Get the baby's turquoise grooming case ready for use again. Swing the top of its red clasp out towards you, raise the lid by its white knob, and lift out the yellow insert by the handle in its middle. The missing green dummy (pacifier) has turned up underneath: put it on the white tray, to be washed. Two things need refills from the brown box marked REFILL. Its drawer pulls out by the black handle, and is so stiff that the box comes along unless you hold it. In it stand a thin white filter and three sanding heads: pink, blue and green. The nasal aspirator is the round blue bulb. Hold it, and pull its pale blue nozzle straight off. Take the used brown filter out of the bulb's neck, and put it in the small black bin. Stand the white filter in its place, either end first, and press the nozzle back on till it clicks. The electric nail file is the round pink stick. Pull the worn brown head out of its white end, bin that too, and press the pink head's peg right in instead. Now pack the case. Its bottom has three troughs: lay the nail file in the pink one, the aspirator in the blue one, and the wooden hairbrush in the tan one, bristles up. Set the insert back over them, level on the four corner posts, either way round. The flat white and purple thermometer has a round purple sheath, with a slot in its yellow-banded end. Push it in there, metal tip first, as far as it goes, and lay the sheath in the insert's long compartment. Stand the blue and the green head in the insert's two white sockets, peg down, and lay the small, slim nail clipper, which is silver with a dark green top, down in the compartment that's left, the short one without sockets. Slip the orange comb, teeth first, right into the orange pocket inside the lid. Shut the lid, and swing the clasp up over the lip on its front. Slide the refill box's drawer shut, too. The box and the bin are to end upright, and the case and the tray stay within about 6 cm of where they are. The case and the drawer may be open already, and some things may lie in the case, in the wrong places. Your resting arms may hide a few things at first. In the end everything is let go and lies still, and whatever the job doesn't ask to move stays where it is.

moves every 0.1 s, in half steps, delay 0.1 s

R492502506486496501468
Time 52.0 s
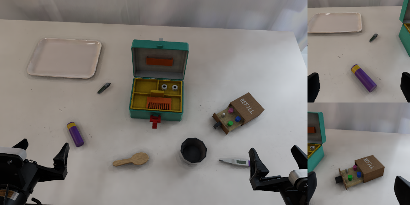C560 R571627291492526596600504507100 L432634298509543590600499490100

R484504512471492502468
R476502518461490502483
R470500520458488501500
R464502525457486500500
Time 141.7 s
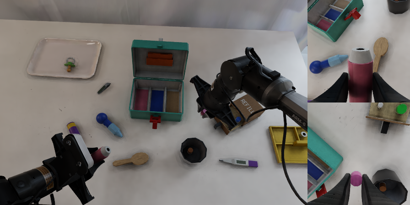C560 R535642322486599509557516420014 L465637290550569552551525418029

R441482462494492519490
R432478459495492524490
R446486465494494519490
R446484465494494519490
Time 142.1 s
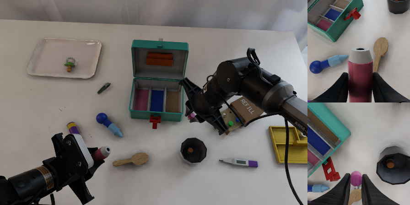C560 R525638317474596507559521422014 L465637290550569552551525418029

R440482463493492520490
R432478459492490523490
R446484468494492519490
R446480471496494518490
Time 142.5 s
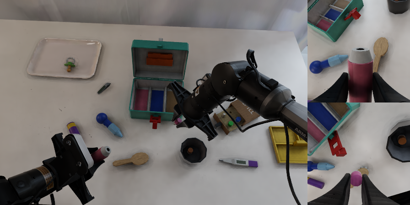C560 R515635312463593502560526424014 L465637290550569552551525418029

R439476468496494521490
R428470464496492525490
R442476473497494520490
R442474476498494521490
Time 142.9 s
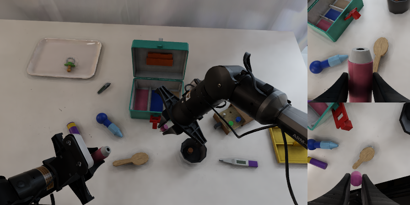C560 R505631305453588497561530426014 L465637290550570552551525418029

R435470476498494524490
R425466474498492527490
R441474482498496521490
R441480482500496520490
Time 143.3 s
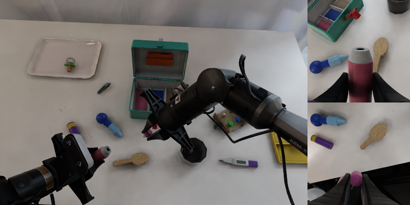C560 R495626300443582492561536429014 L465637290550570552551525418029

R442486483499498518490
R442488483499496518490
R449492486498498514490
R462496493498500511490
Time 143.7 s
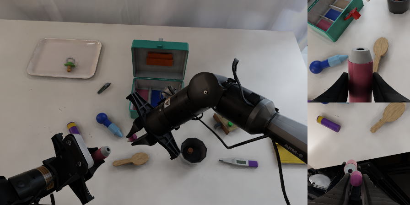C560 R487623296436576490560541431014 L465637290550570552551525418029

R469506498499502506490
R474514502
R477518502
R478518504
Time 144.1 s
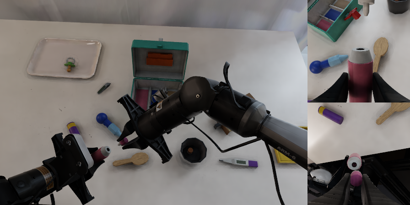C560 R482623294433574488559543432014 L465637290550570552551525418029

R481518504
R481518504
R481516504
R485514506
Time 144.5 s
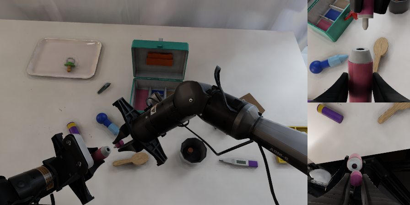C560 R479624293433574488559543432014 L465637290550570552551525418029

R490510507
R493508508
R494508509
R494508509
R494508509
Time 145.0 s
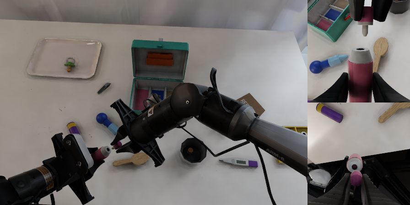C560 R478625293433574489559543432014 L465637290550570552551525418029

R496506508
R498502504
hold
hold
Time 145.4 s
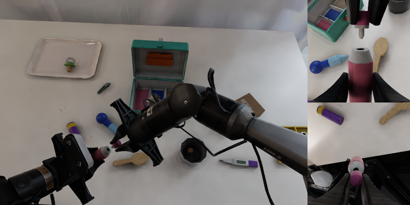C560 R478626293433574489558543431014 L465637290550570552551525418029

hold
R494504499500498503490
R492508499499496506490
R488512497501494504490
R492512496
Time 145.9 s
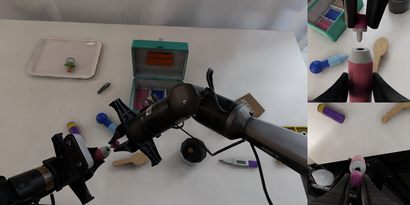C560 R476626293432572489557544431014 L465637290550570552551525418029

R498510497
R500506497
R502504496
R502504496
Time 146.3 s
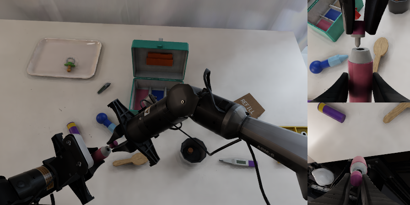C560 R476627294431572488558544431014 L465637290550570552551525418029

R502504496
R502504496
R503504498
R502504499
R502504499
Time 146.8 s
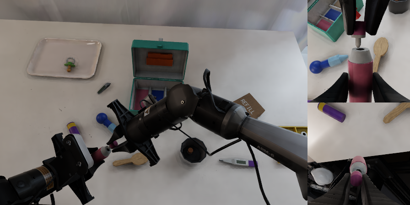C560 R476627293431572488558545432014 L465637290550570552551525418029

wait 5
R502502499
R503502498
hold
hold
hold
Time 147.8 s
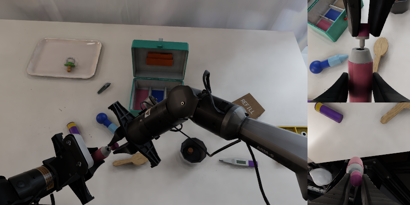C560 R476628293432572487559544432014 L465637290550570552551525418029

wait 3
R494500499
R489502498
R485506496
R482510496
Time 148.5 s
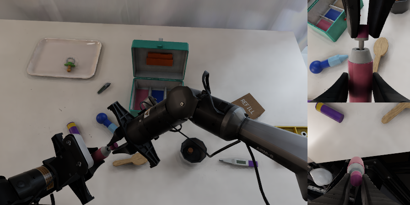C560 R475628293432572488559544432014 L465637290550570552551525418029

R482512496
R482512496
R482512496
R481512494
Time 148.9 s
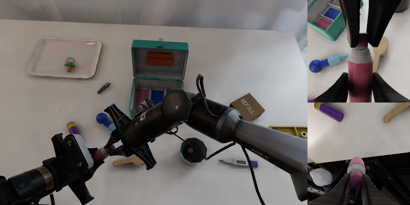C560 R474630292432572488559544432014 L465638290549570551551525417029

R483510498 L502496503
R486506498 L504492505
R487502500 L505490504
R489502498 L507490502
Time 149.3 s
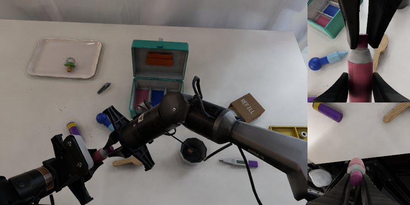C560 R473631292432572488559544432014 L464639290548571551550525417029

R488502497 L507490502
R489502498 L505490504
R489502498 L507490502
R490502497 L507490502
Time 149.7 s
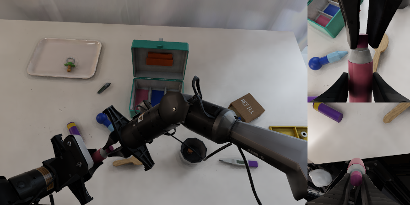C560 R473631292432572488559544432014 L464639290548571551551525417029

R490502497 L507492502
R500494500 L507492502
R511488504 L507492502
R510488503 L507492502
R507490502 L505492504
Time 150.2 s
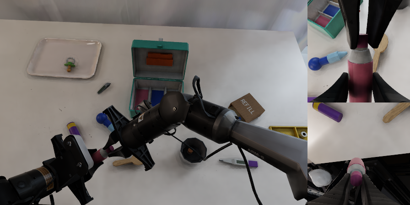C560 R473631292432572488559544432014 L465638290549571551550525417029

R503492500 L501496502
R501496502
R501496502
R502496503
R501496502
hold
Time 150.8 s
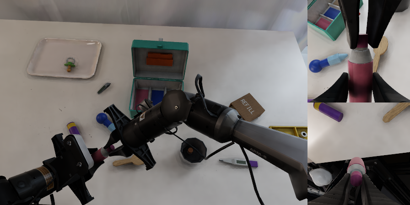C560 R473630292432572488559544432014 L465638290550570551550525417029

hold
hold
hold
R500498500501502502520
R500498500500502500520
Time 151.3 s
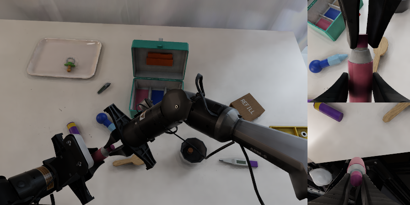C560 R474630292432572488559544432016 L465638290550570551551525417029

R500500500500502500514
L492512496496500505490
L490516493495498506490
L492514493495500506490
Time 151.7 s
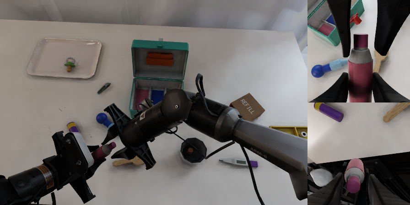C560 R474630292432572488558544431032 L467635291552568553551525418029

R525484506 L491514494494498505490
R548468514 L494512495
R552466513 L495508496
R566474511502506503500 L505510516492490503490
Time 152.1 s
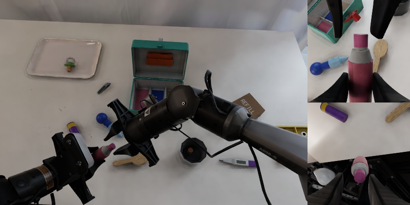C560 R476625294430571490556546431032 L466636291551569552551525417029

R576480508506512505500 L514512535488482504490
R578482507508516507500 L520506547487476502490
R578480511511520512500 L529498558489474498490
R580482513514524515500 L534496562489472498490
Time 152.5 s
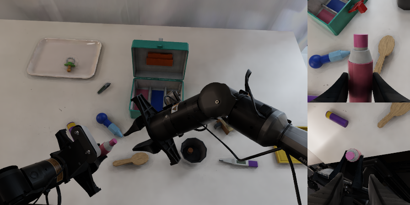C560 R489621295428569496551549429032 L466640295542575550558520421029

R574486512512524513500 L530498557489474498490
R574484512512526513500 L529500558489472498490
R578484511514526515500 L529502558487472500490
R573486510512524513500 L526502555487474500490
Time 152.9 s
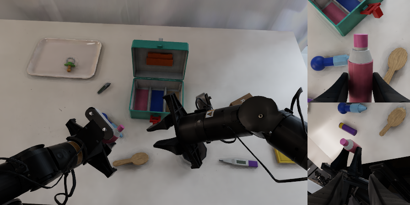C560 R502618296423563512536558427032 L471641304533580549569515429029

R574484512512524513500 L525504556486474501490
R578482511514526515500 L522508556485472504490
R572484509511524514500 L518510551485472504490
R572484506511522514500 L518510551484470502490
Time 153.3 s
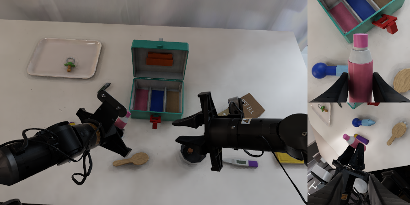C560 R515614298422555529520567428032 L475642313525584547578511439029

R575484504511522514500 L518510554484470505490
R570484500511520514500 L517508550485474504490
R570484500511520514500 L518508551482472503490
R573482500512520516500 L520510553482470503490
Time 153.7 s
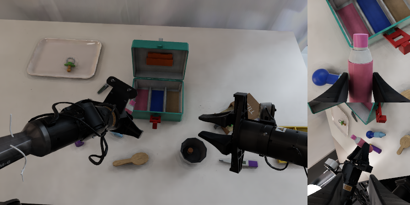C560 R528611300424546545504573431032 L479643321516588544586509450029

R566482498512518516500 L516510548482472503490
R536488495508510511500 L518512554482468503490
R511494494504502505500 L521512562478464504490
R499498496 L516510545484472502490
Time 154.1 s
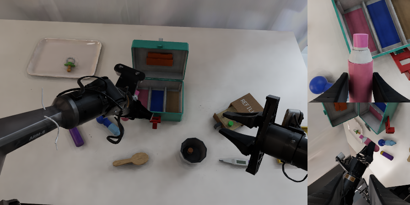C560 R538609300427538556491576436032 L482645330508592537593507463029

R498500497 L516508541484474502490
R498500497 L514508539484474502490
R498500497 L514508542484474505490
L506506528488480504490
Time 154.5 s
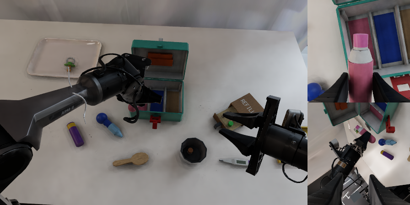C560 R538609300426538556491577436032 L486646338502595530597506477029

L504506522490484503490
L504506519491484502490
L506506521491484502490
L503506518491486502490
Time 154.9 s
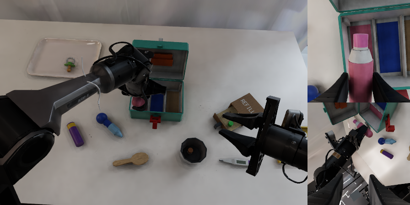C560 R538608299426538555492577436032 L488647343498597525599506485029

L504504515491488502490
L504504515493488500490
L504504515494488502490
L502504513494488502490
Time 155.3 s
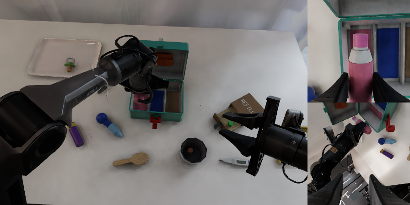C560 R538608300426538555492577436032 L489647345496597522599506490029

L499502508496492501490
L497502502496494501490
L496502501
hold
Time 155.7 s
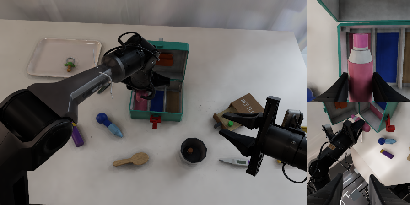C560 R538608299426538555492577436032 L490648347495598521600506493029

hold
hold
hold
hold
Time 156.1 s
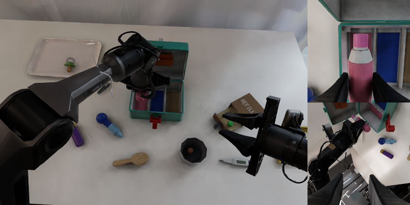C560 R538608299426538555492577436032 L490648347495598520600506494029

hold
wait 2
L498524501
L498544501498500501490
L497550500
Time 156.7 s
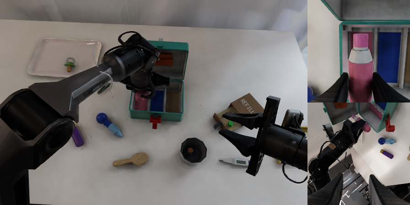C560 R538608299426538555492577436032 L489649347494598519600507495029

L498550501497500500490
L498542504
L501536504
L501530504500500500490
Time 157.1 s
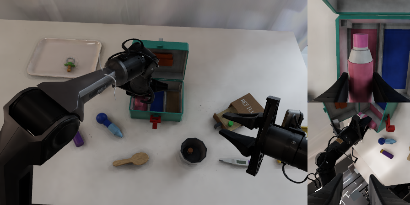C560 R538608299426538555492577436032 L488657346493598516600508495029

L502526503
L502516503
L504514505
L502516503
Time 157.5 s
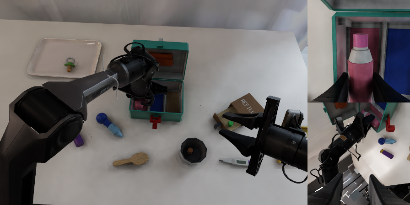C560 R538608299426538555492577436032 L488660346493599515600508496029

L502520503
L501522502
L501516502
L501510502
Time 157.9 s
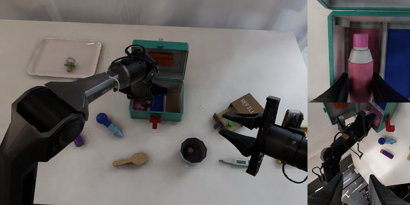C560 R538608299426538555492577436032 L488663347493599515600508496029

L501504504
L501504504
hold
hold
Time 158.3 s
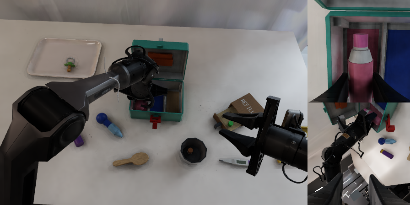C560 R538608299426538555492577436032 L488663347493599516600507496029

hold
hold
L500500500500500500514
L500500500500500500507
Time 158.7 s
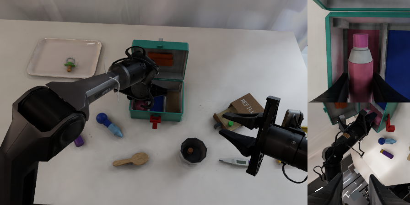C560 R538608299426538555492577436032 L488663347493598516600508495029

hold
hold
hold
hold
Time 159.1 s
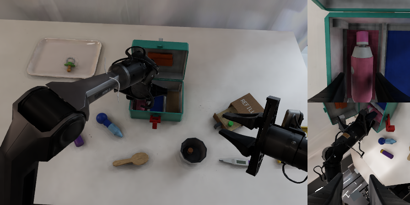C560 R538608299426538555492577436032 L489663347493598517600507495036

hold
L499460496
L500422493500502500500
L500406480500518500500
L503402468502532499500
L505426454500544500500
L505450444497548502500
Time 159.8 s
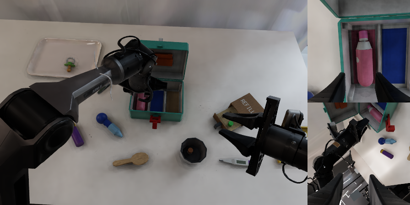C560 R538608299426538555492577436032 L488651346495598519599508486036

L507472432492548503500
L506480428492548503500
L507486422491548504500
L507490420491548504500
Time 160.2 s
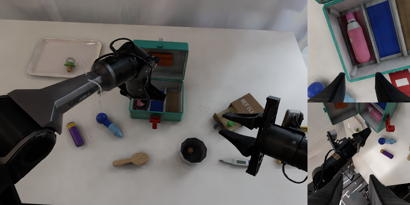C560 R538608299426538555492577436032 L488646336497599517592509461036

L509492418492548506500
L509494418492548506500
L509494418491548504500
L509494418491548504500
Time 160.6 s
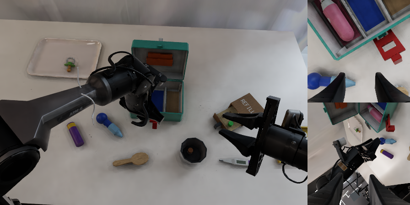C560 R538608299426538555492577436032 L488646324497599513578510438036

L507494420491548504500
L507494420491548504500
L506500421489548506500
L505506424488548507500
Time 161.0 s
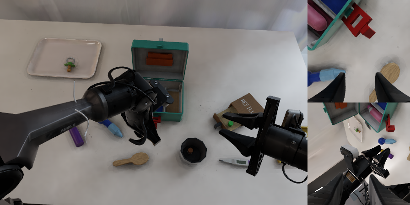C560 R538608299426538555492577436032 L489646312497600509559509420036

L502516433487544510500
L501522444487538510500
L501522454489532508500
L500522463489524508500
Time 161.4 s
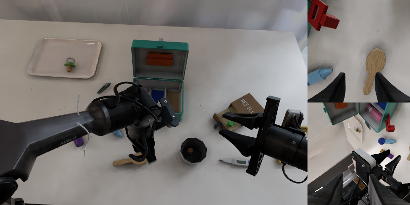C560 R538608299426538555492577436032 L490649303494600505538507408036

L499522468489520508500
L500520473490516507500
L498518474491514504500
L499518476491514504500
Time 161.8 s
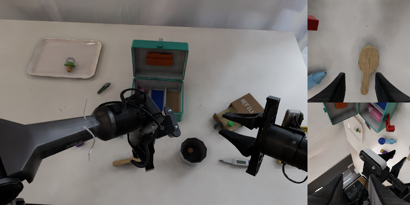C560 R538608299426538555492577436032 L490652300491600503528505404036

L500518477492514506500
L500518477492514506500
L501514482494510505500
L500508487494506502500
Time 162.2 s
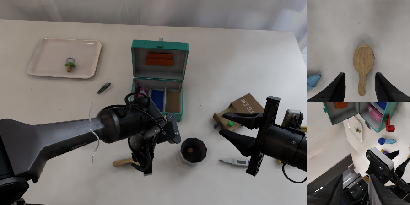C560 R538608299426538555492577436032 L490654298489599501522503403036

L502504489
L502502489
L500502490
L500502490
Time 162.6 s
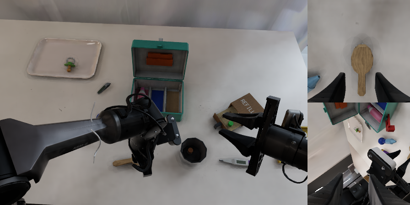C560 R538608299426538555492577436032 L490655297489599500521502402036

L501502492
L500502493
L498502494
L498500497
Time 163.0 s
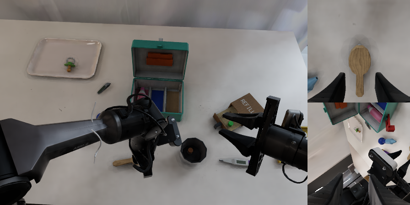C560 R538608299426538555492577436032 L490655297489599499520501402036

hold
hold
hold
hold
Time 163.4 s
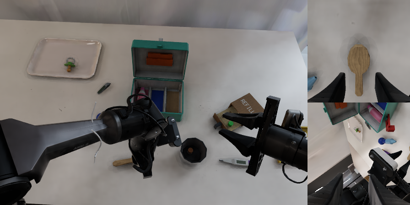C560 R538608299426538555492577436032 L490655296488599498520501402036

L500522500500498500524
L498538501500496500524
L500548503502496499513
L506542508503496498500
